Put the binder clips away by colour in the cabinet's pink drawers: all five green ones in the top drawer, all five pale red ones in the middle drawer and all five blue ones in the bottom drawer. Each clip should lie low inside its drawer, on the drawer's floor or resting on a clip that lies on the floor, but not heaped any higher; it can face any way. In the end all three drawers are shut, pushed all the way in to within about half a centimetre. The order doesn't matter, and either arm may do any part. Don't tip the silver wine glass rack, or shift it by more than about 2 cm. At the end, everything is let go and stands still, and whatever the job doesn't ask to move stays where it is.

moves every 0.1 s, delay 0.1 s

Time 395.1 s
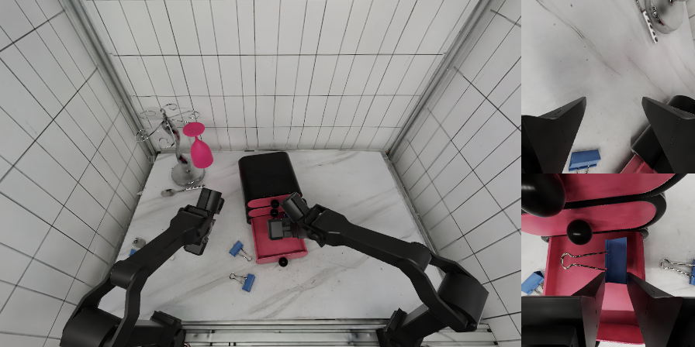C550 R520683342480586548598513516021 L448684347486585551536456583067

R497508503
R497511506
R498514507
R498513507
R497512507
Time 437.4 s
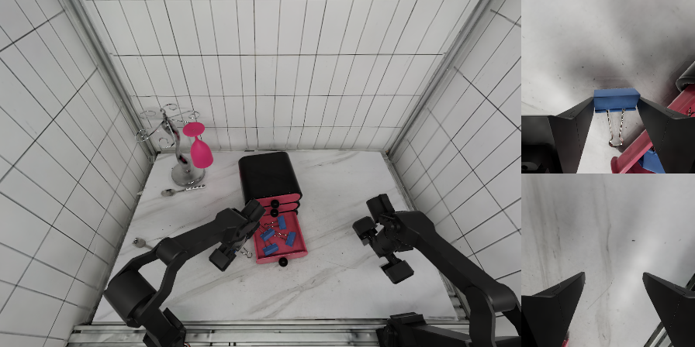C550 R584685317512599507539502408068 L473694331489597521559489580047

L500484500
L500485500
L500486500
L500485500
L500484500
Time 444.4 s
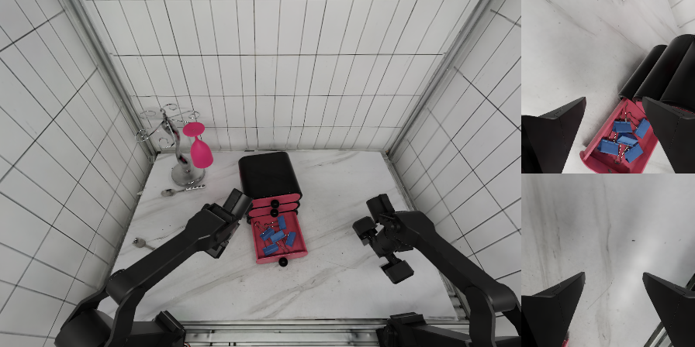C550 R584685317512599507539502408068 L471672340498585553554456572068

R498501501501498499500
R494504502504493498500
R487508504507486497500
R481512505510479496500
R475514505513473495500
R470515504515469494500
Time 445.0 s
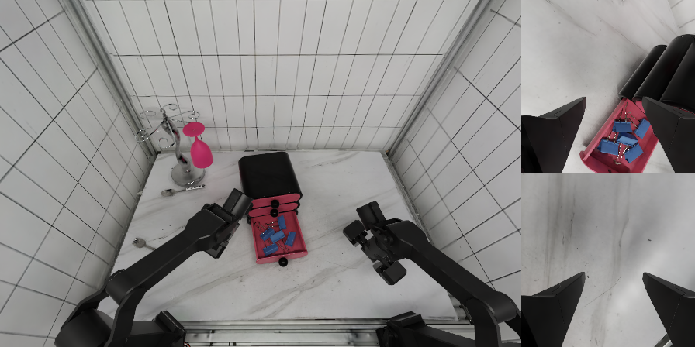C550 R579688319513597521559509420068 L471672340498585553554456572068

R466514501516468494500
R465513498518467495500
R465512495519468495500
R466510491518469496500
R469507489517472497500
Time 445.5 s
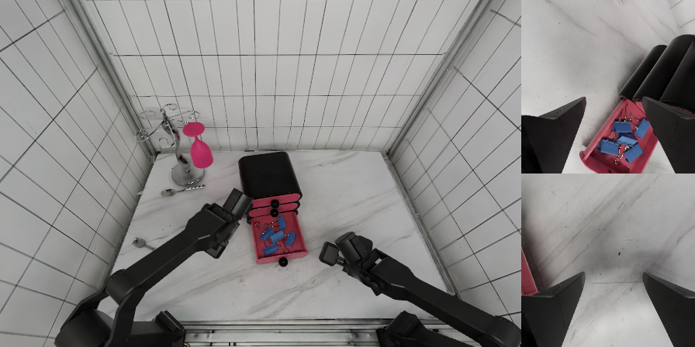C550 R562695318500585553593520469068 L471672340498585553554456572068

R474506487515476498500
R480505488513480498500
R486503490510485499500
R491502494506491500500
R496500497502497500500
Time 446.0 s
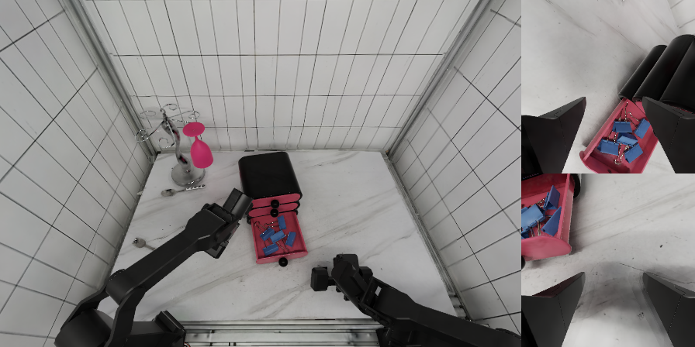C550 R552698313480572567598519509068 L471672340498585553554456572068

hold
hold
hold
hold
R495498501501498500500
R483497502503493500500
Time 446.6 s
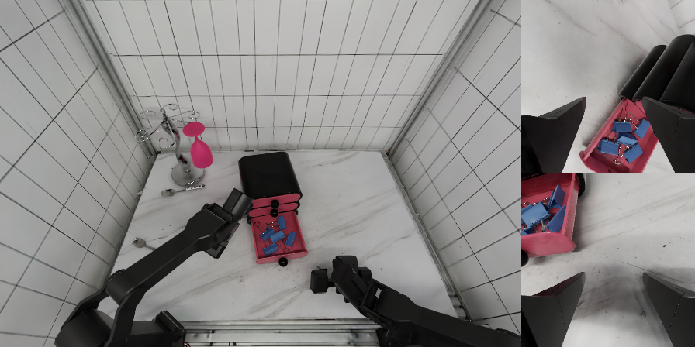C550 R551698313479571567598519511068 L471672340498585553554456572068

R466494503505487500500
R451492503507483500500
R442493500508480501500
R441495496509480501500
R446498492509481501500
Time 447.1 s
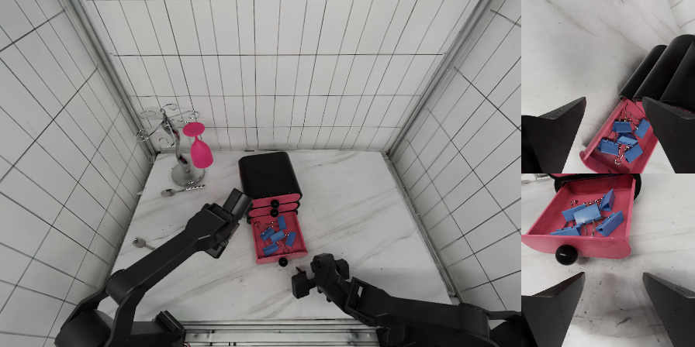C550 R531696314461564566591517537068 L471672340498585553554456572068

R457500491507485501500
R473501494504491501500
R489501497502496500500
R498501500
hold
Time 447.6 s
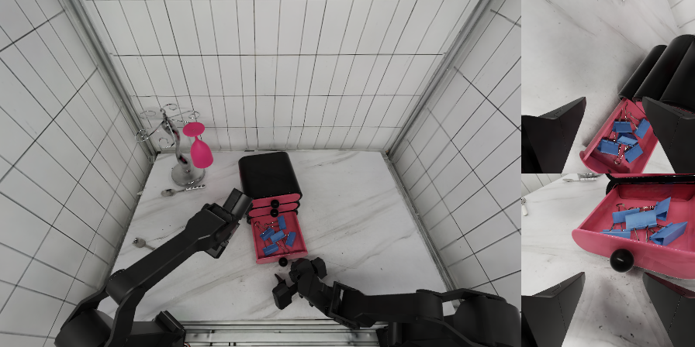C550 R515696311448558563582515555068 L471672340498585553554456572068

hold
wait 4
R499500505500500500489
R499500510499501499489
R497499514
R497499514
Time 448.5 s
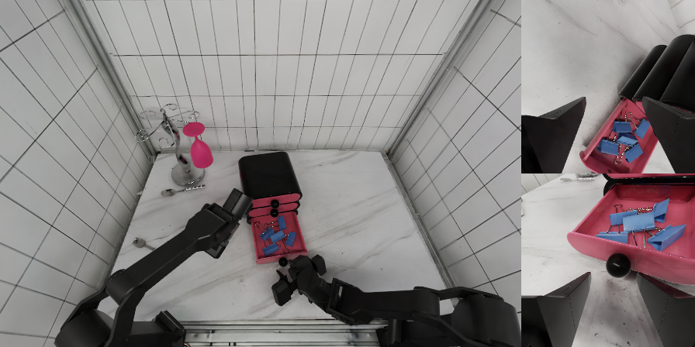C550 R515696313449558563583514554057 L471672340498585553554456572068

R498499515
R497499515
R497499515
R497498515
R498499511
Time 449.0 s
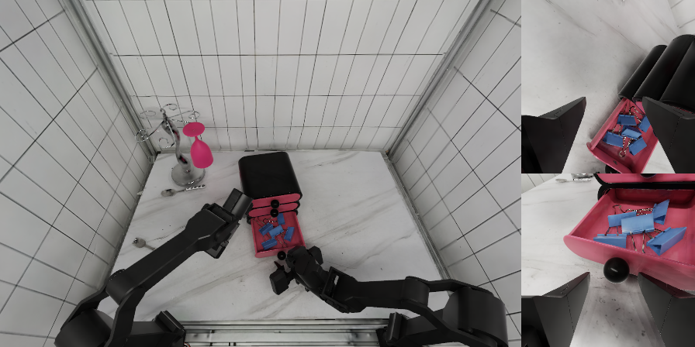C550 R514696320449559562583514554057 L471672340498585553554456572068

R498499512
R497498513
R497498515501500500500
R496498515
R496498515
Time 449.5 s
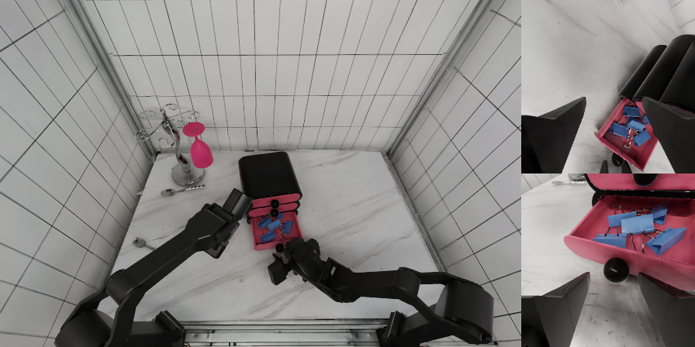C550 R513696327449559563583514554057 L471672340498585553554456572068

R497498516
R499499511
R498499511
R498499513
R497499515
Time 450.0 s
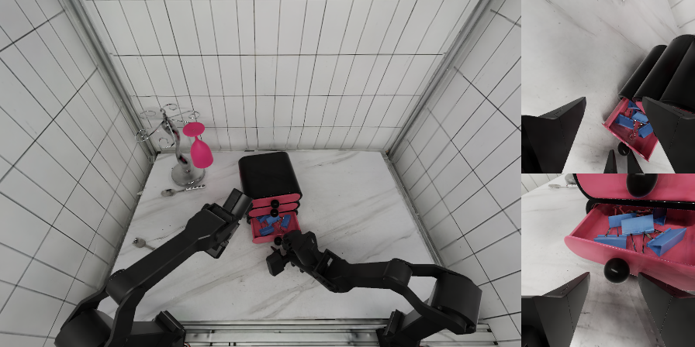C550 R511696333449559563583514554057 L471672340498585553554456572068

R497499515
R498500515
R498499515
R498499511
R498498511
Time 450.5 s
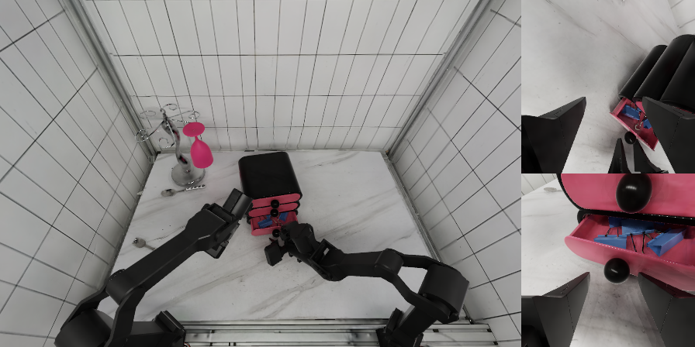C550 R510696340449559562583515554057 L471672340498585553554456572068

R498499514
R497499515501500500500
R497499515
R497498515
R498498516
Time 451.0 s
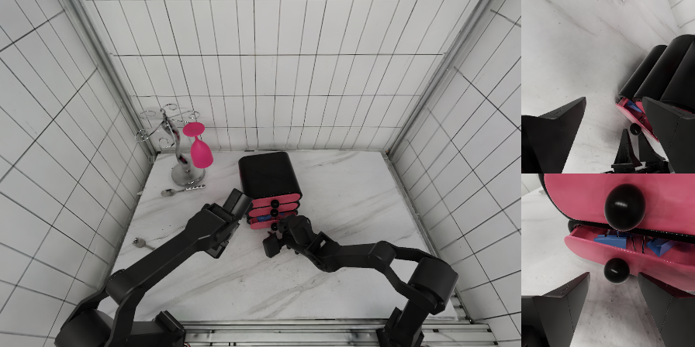C550 R509696347449559563583514554057 L471672340498585553554456572068

R498500511
R498499508
R499500507
R499500505
R500499504
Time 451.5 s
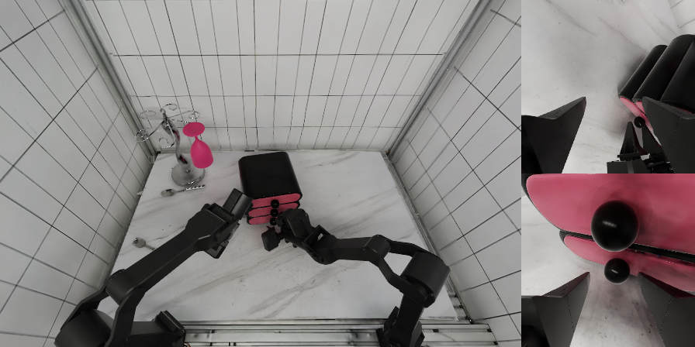C550 R508696351449559563583514554057 L471672340498585553554456572068

R500498502
hold
R501498496
R502496491
R502497488
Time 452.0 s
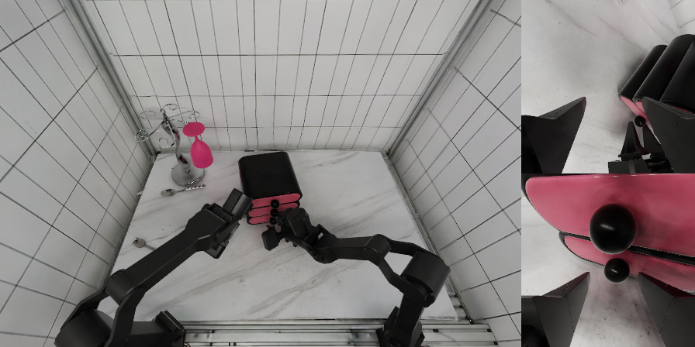C550 R508695351449559563583514554057 L471672340498585553554456572068

R502497489
R502498492
R502493495
R501489495
R501485495
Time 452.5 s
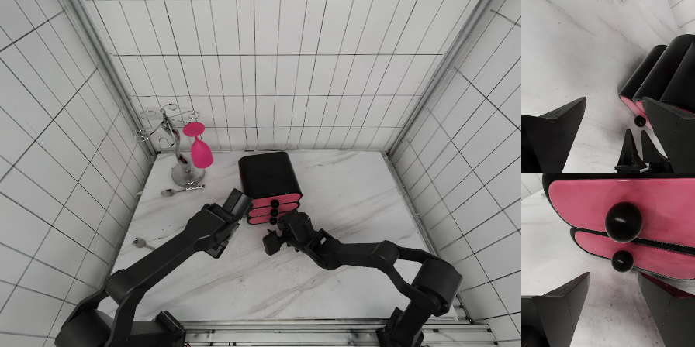C550 R509693347449558563583514555057 L471672340498585553554456572068

R501485496
R501485496
R502487496
R501492497
R500497499
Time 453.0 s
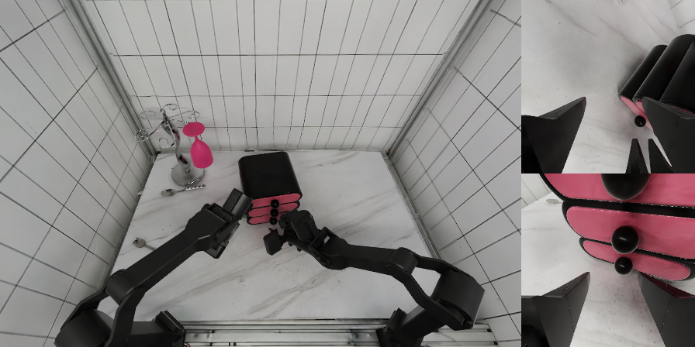C550 R509686345449558563583514555057 L471672340498585553554456572068

hold
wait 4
R500495497
R500482488
R502468477
R505462471
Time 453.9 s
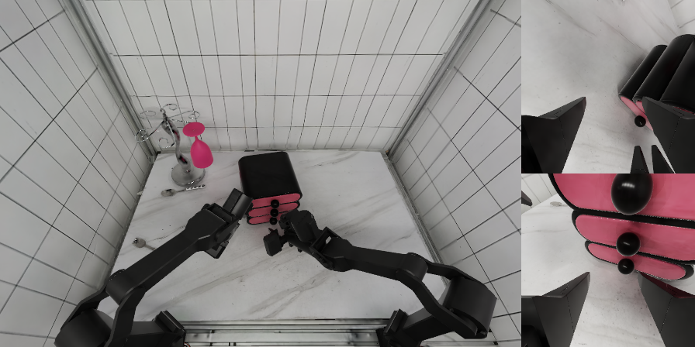C550 R509681342449558563583514555057 L471672340498585553554456572068

R508465472
R507477480
R503490491
R501498499
hold
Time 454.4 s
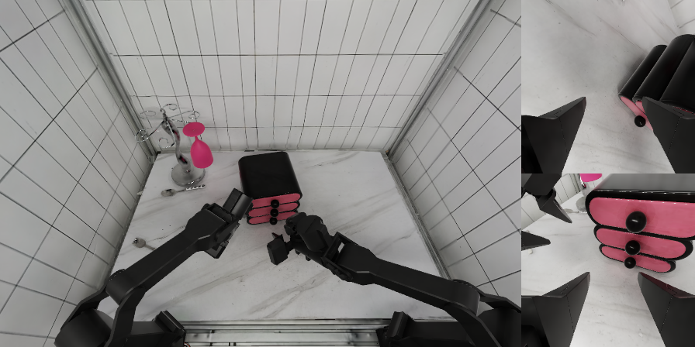C550 R512669332449558563583514555057 L471672340498585553554456572068

hold
hold
hold
hold
hold
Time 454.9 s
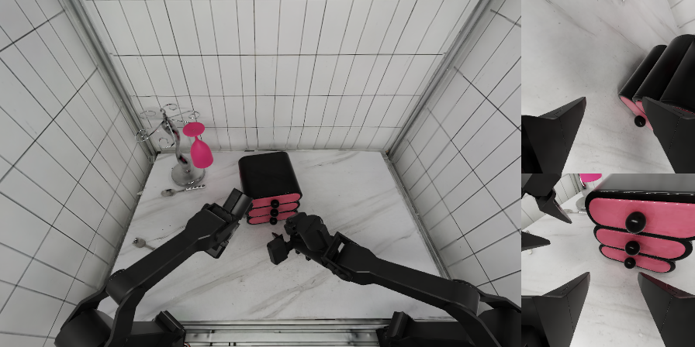C550 R512669332449558563583514555057 L471672340498585553554456572068

hold
hold
hold
hold
hold
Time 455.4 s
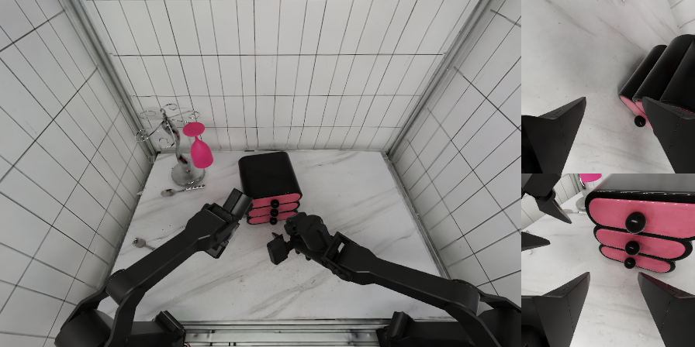C550 R512669332449558563583514555057 L471672340498585553554456572068

hold
hold
hold
hold
hold
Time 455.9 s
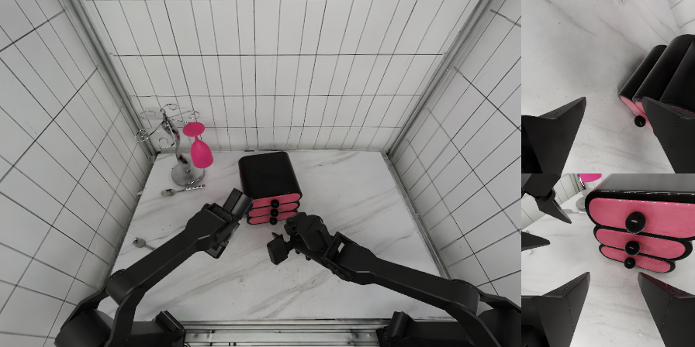C550 R512669332449558563583514555057 L471672340498585553554456572068

done
